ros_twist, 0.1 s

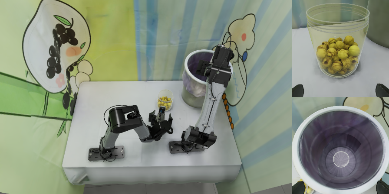R 244 -334 390, 69 -29 -66, -39 -92 0, 91. L 202 -113 57, 89 -34 -29, -35 -94 1, 92. Camera -336 36 1052, 56 -5 -83, -9 -100 0

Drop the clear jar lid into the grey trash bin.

finished: true
